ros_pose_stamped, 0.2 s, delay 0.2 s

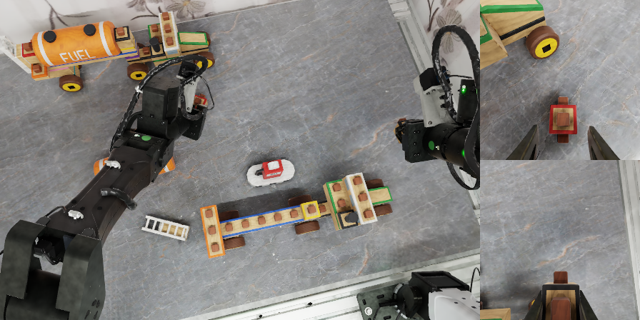R 309 -352 156, 50 -3 -87, -6 -100 0, 31. L 499 38 52, 58 -39 -71, -56 -83 0, 51. Camera 162 7 759, 26 -6 -96, -22 -98 0
right_pose: {position: {x: 0.3091, y: -0.3519, z: 0.1562}, orientation: {x: 0.966, y: -0.030, z: 0.258, w: 0.008}}
right_gripper: {position: 0.0308}
left_pose: {position: {x: 0.4990, y: 0.0377, z: 0.0515}, orientation: {x: 0.885, y: -0.272, z: 0.363, w: 0.109}}
left_gripper: {position: 0.0505}

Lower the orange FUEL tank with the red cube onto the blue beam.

right_pose: {position: {x: 0.3092, y: -0.3519, z: 0.1563}, orientation: {x: 0.966, y: -0.031, z: 0.258, w: 0.007}}
right_gripper: {position: 0.0000}
left_pose: {position: {x: 0.5027, y: 0.0340, z: 0.0493}, orientation: {x: 0.881, y: -0.274, z: 0.371, w: 0.110}}
left_gripper: {position: 0.0515}
